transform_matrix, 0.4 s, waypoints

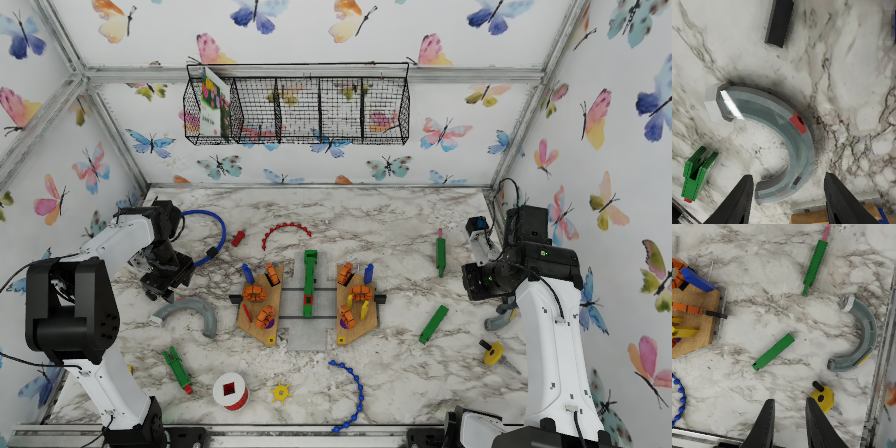R 255 -334 233, 42 8 -90, 18 -98 0, 25. L 317 325 83, -8 5 -100, 91 -40 -9, 53. Camera -122 -60 883, 63 0 -78, 0 -100 0
right matrix: 0.889 0.184 0.420 0.255 0.167 -0.983 0.077 -0.334 0.427 0.002 -0.904 0.233; gripper: 0.025
left matrix: 0.406 0.910 -0.082 0.317 0.914 -0.403 0.048 0.325 0.010 -0.094 -0.995 0.083; gripper: 0.053

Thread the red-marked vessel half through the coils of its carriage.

right matrix: 0.888 0.185 0.421 0.256 0.168 -0.983 0.077 -0.334 0.428 0.002 -0.904 0.233; gripper: 0.026
left matrix: 0.042 0.999 -0.017 0.324 0.999 -0.042 0.033 0.313 0.033 -0.018 -0.999 0.082; gripper: 0.054
